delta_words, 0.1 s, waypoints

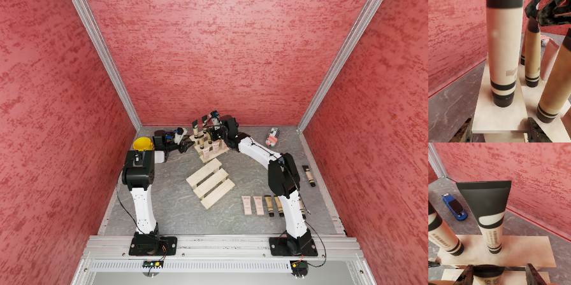R -6 700 665, -52 46 72, 81 1 58, 50. L -128 776 646, 82 20 54, 55 0 -83, 51. Camera 894, 1 78 63, 100 -1 0

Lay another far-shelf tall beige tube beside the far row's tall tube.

R left 11 up 34 away 7 tipaway 5 tipleft 4 open 1 L right 0 tipaway 0 close 7
